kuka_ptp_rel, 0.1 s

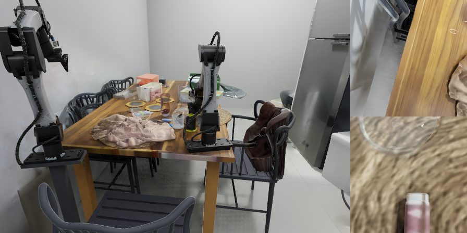R joints -9 96 33 13 -15 -15, 367 -326 19, 66 15 -74, 21 -98 -1, 34. L joints 12 76 98 -85 6 10, 270 347 314, 46 -1 -89, 0 -100 2, 93. Camera -727 -57 451, 92 -14 -37, -15 -99 0

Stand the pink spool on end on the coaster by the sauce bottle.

R: PTP_REL {A1 0.03, A2 0.41, A3 -0.01, A4 0.43, A5 0.02, A6 0.00}
R: GRIP(33.9)
